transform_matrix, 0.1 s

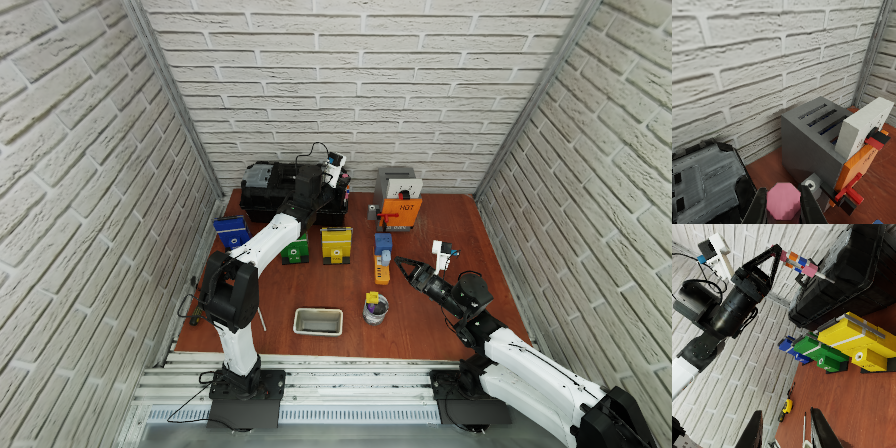R 256 -110 249, 69 72 0, 34 -32 -89, 29. L 512 38 314, 79 -58 -20, -60 -80 -1, 18. Camera -117 68 885, 62 0 -78, 0 -100 1
right matrix: 0.642 0.336 0.689 0.256 -0.610 -0.320 0.725 -0.110 0.464 -0.886 0.000 0.249; gripper: 0.029
left matrix: 0.157 -0.596 0.787 0.512 -0.126 -0.803 -0.583 0.038 0.980 -0.008 -0.201 0.314; gripper: 0.018

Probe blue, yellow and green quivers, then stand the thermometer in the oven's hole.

right matrix: 0.601 0.403 0.690 0.262 -0.557 -0.408 0.724 -0.113 0.573 -0.819 -0.021 0.249
left matrix: 0.169 -0.701 0.692 0.525 -0.175 -0.713 -0.679 0.002 0.970 -0.006 -0.243 0.295; gripper: 0.005
